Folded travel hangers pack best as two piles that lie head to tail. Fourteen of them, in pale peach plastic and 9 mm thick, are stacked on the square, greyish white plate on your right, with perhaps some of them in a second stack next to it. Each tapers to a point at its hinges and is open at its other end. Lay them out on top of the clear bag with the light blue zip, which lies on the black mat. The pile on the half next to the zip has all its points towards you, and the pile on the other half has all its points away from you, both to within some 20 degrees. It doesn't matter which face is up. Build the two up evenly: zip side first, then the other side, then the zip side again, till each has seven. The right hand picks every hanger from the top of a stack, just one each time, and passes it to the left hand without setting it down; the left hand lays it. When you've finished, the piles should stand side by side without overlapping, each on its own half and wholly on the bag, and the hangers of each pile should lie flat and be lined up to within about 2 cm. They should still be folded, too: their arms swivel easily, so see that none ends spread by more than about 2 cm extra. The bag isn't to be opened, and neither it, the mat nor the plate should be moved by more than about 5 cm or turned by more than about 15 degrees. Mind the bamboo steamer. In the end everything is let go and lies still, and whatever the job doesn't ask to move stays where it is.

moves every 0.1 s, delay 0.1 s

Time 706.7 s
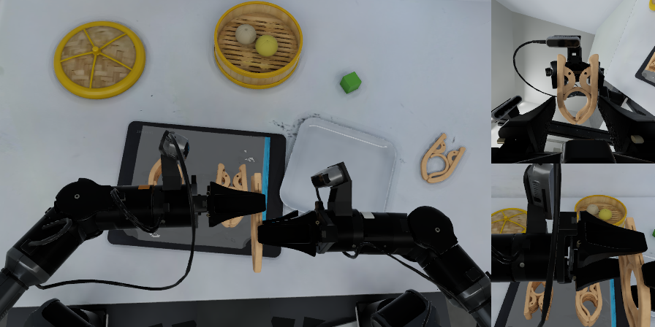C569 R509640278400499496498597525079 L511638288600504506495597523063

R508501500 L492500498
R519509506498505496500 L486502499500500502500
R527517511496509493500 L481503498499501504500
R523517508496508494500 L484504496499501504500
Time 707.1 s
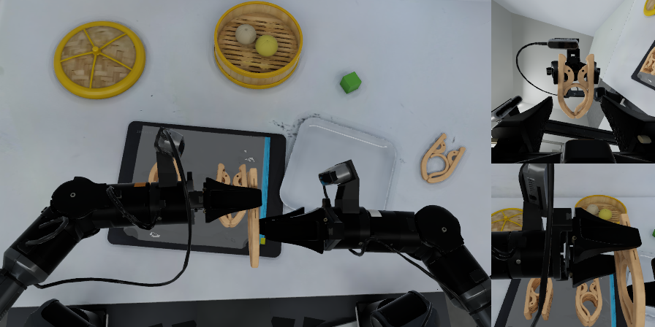C569 R513641280400501500501597526085 L509638289600505507494597523063

R516523512495507493500 L487507495499502505500
R513527518494507491500 L488508497499502506500
R513533525493509490500 L488510499499502507500
R510526519495507492500 L490507498499501505500
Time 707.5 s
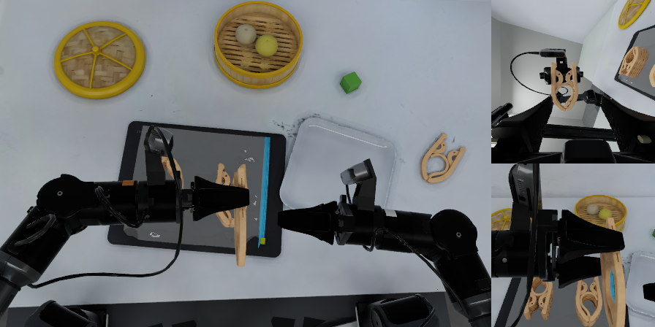C569 R519647285401510509512597523085 L505640290599510507489597521063

R511527520494507492500 L491508500499501506500
R514529523494508491500 L491511502499501508500
R518533528493509489500 L491513503499501510500
R514526521494507492500 L493512502499501508500
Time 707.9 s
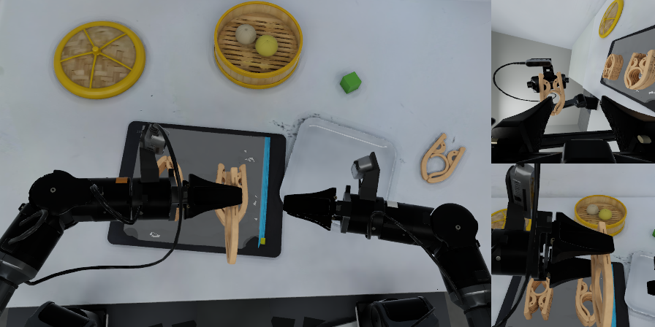C569 R523656292404521517524596516085 L503643291598517507482596520063

R516525520494507491500 L494514505498501509500
R520525521494507490500 L494517507497501510500
R524529525493508489500 L493519508496501512500
R518521519494506492500 L494516506497501510500
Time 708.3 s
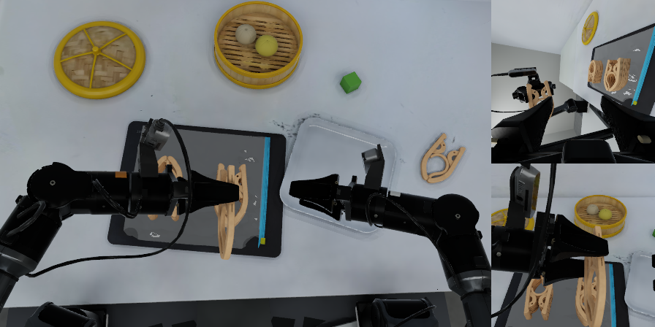C569 R528664300408533523536593509085 L501647293596526506473594519063

R520520518494506492500 L494516507497500511500
R525521520494507491500 L494518508497500512500
R530524522493508489500 L494521510496500514500
R523518516494506492500 L495518507497500511500
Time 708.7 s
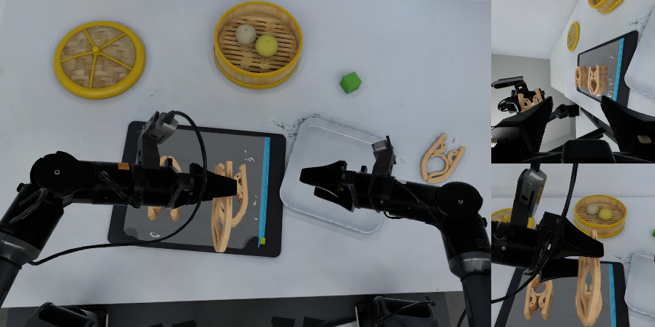C569 R536672307414544526546589500085 L499652297593537506462591516063

R525517515493506491500 L496518507497500512500
R529518516493507490500 L496519508497500513500
R534521518492508489500 L496522511497500515500
R526517513493506492500 L496518508497500512500
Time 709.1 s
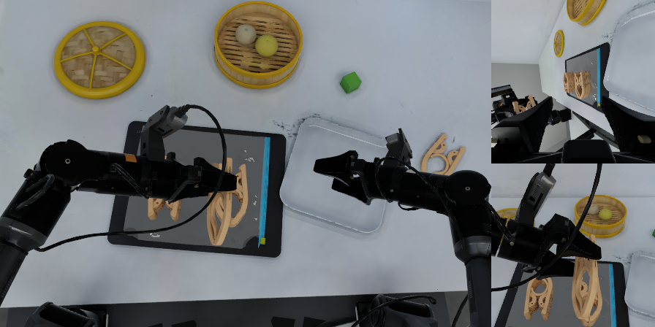C569 R544678312422556528556583491085 L499657300587549505451586514063

R528516513493506492500 L497518508497500513500
R533517514492506491500 L498519509497500514500
R538519515491507489500 L498522511497499516500
R529515510493506492500 L497519508498499513500
